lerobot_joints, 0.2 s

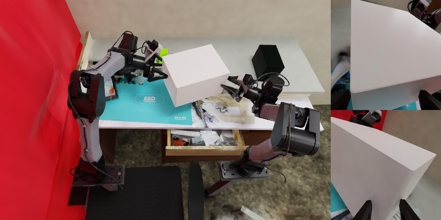R joints -19 82 28 46 -75 -28, 330 -243 190, 55 84 -3, 80 -51 31, 38. L joints -18 118 97 -32 71 38, 401 18 200, -10 -95 -28, -97 4 24, 92. Camera -191 45 861, 50 -3 -86, -4 -100 1
{"right_j1.pos": -18.6, "right_j2.pos": 82.5, "right_j3.pos": 27.9, "right_j4.pos": 45.8, "right_j5.pos": -75.1, "right_j6.pos": -27.7, "right_grip.pos": 41, "left_j1.pos": -17.9, "left_j2.pos": 117.9, "left_j3.pos": 96.7, "left_j4.pos": -32.5, "left_j5.pos": 70.6, "left_j6.pos": 38.4, "left_grip.pos": 100}

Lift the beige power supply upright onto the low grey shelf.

{"right_j1.pos": -21.6, "right_j2.pos": 84.6, "right_j3.pos": 26.7, "right_j4.pos": 55.4, "right_j5.pos": -76.1, "right_j6.pos": -20.4, "right_grip.pos": 40, "left_j1.pos": -20.2, "left_j2.pos": 124.9, "left_j3.pos": 106.0, "left_j4.pos": -39.7, "left_j5.pos": 69.2, "left_j6.pos": 38.3, "left_grip.pos": 99}
